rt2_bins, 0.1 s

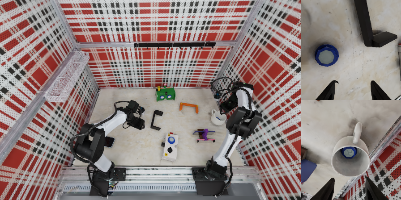R 376 -485 139, 0 -1 -100, 51 -86 1, 45. L 290 126 86, 12 -36 -92, -46 -84 27, 56. Camera -122 51 885, 63 0 -77, 0 -100 0

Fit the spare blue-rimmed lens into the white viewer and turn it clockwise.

0 128 128 128 128 128 128 138 134 130 129 140 136 141 105
